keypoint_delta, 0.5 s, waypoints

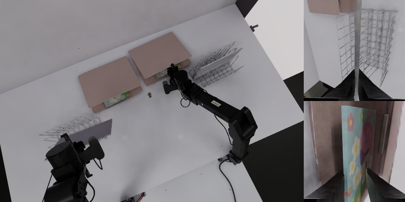R 93 878 379, -39 54 75, -25 -84 48, 26. L -267 628 -25, -32 86 41, 32 50 -81, 6. Camera 922, 0 97 22, 100 0 0

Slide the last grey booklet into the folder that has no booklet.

R536432440545546462528542493 L630535500485461560492458545
